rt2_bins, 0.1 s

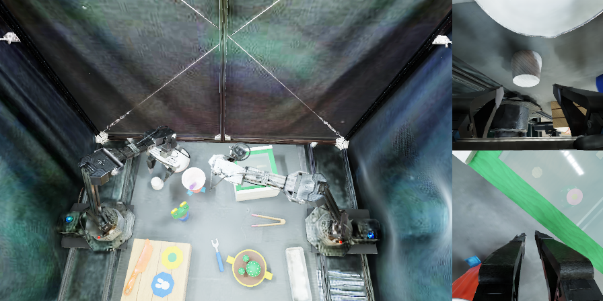R 214 -32 100, 24 -19 -95, -65 -76 -1, 9. L 210 279 70, -50 28 -82, -49 -87 0, 66. Camera -210 -10 1220, 43 -1 -90, 2 -100 2

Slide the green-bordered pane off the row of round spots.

0 129 124 128 128 128 128 225 128 128 128 128 128 128 0
